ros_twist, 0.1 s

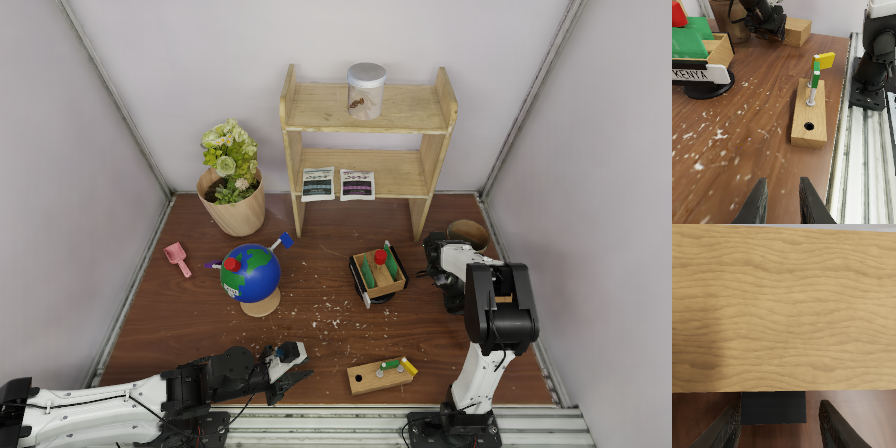R 297 -403 31, -9 -60 -80, -99 10 3, 55. L 101 26 120, 31 -85 -43, -94 -34 -1, 25. Camera -125 -42 883, 64 0 -77, 0 -100 0

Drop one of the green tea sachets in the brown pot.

right_twist: {linear: {x: -0.003, y: 0.010, z: 0.009}, angular: {x: 0.00, y: 0.00, z: 0.00}}
right_gripper: {position: 0.056}
left_twist: {linear: {x: 0.000, y: 0.000, z: 0.000}, angular: {x: 0.00, y: 0.00, z: 0.00}}
left_gripper: {position: 0.026}
